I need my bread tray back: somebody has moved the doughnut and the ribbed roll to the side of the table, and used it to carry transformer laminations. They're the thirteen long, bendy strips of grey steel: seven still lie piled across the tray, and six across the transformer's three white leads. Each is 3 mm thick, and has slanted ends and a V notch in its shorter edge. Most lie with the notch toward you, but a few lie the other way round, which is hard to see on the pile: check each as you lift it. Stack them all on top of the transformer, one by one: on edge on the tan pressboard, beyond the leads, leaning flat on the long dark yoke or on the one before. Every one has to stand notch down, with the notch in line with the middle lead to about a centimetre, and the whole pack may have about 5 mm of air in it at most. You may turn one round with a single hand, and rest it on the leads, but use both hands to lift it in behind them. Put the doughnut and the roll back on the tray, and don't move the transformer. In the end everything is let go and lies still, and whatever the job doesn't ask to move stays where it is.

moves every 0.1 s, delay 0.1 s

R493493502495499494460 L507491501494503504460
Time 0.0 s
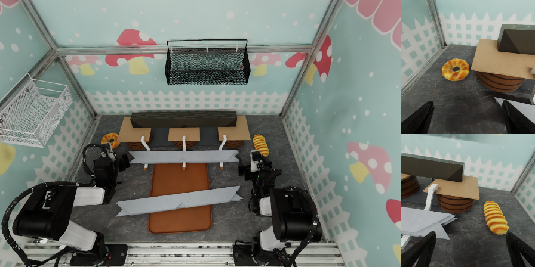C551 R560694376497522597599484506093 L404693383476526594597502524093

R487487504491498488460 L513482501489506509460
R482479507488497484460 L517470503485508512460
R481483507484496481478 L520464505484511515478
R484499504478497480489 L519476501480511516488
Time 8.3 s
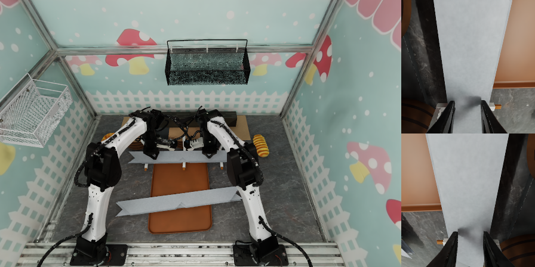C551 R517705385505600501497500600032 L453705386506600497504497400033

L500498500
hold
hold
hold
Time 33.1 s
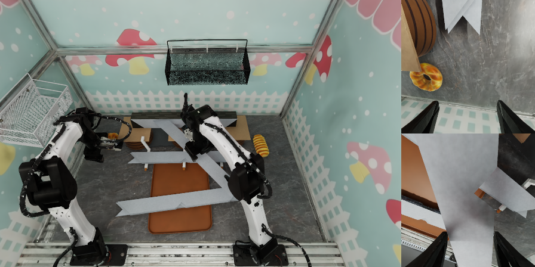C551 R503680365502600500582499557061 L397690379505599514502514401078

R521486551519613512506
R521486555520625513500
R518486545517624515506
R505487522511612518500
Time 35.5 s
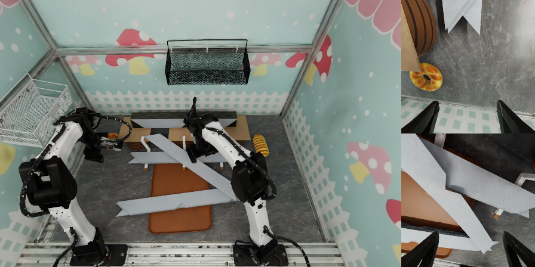C551 R506691369507599508588490547084 L397690379505599514502514401078

R489499505513481498500
R490500505512483497500
R490500505511484497500
R491501501510484496500
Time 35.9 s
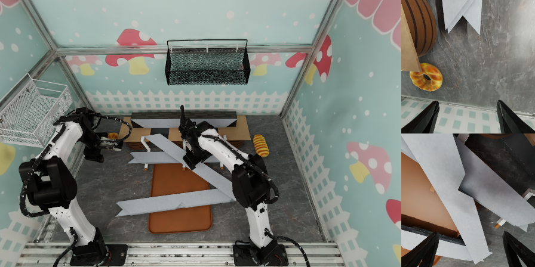C551 R504695368508598515576484563084 L397690379505599514502514401078

R493497502509488498500
R494495503509489498500
R495493504508491499500
R495494502508490498500
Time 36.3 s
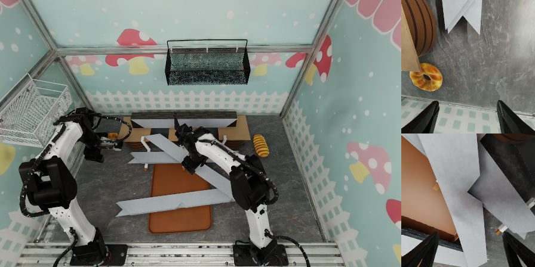C551 R502699367510598519568479570084 L397690379505599514502514401078

R495496501507490498500
R495497500507490497500
R495496501507491498500
R496493502507494499500
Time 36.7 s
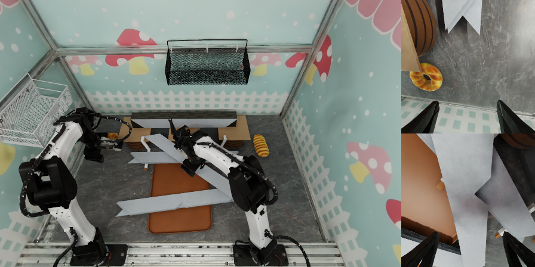C551 R501701366512597522561476575084 L397690379505599514502514401078

R498491503506496500500
R499489504506497501500
R499489503505498501500
R499489503505498501500
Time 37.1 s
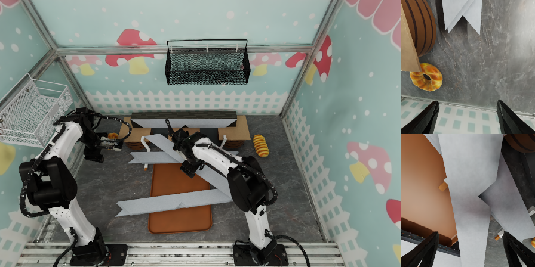C551 R501701365512597523559474577084 L397690379505599514502514401078

R500489503505498501500
R499491502504498501500
R499494501503499500500
hold
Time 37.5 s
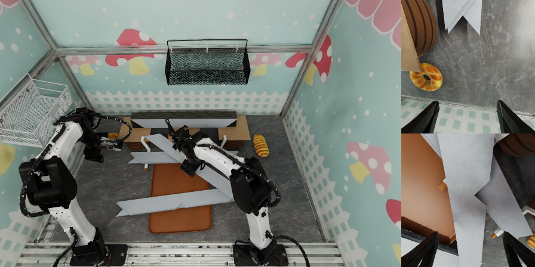C551 R501699366511596527558472577084 L397690379505599514502514401078

hold
R501502500
R501502500
hold
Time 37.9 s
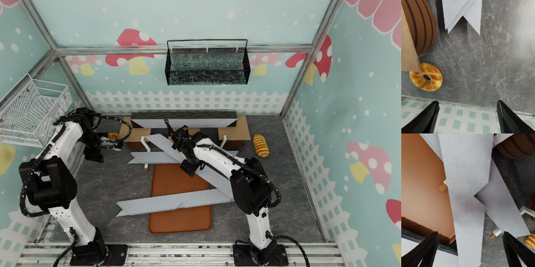C551 R500698366511595528557471577085 L397690379505599514502514401078

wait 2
R501510503500500500493
R501517505500500500493
R502521507
R500520508
R499519508
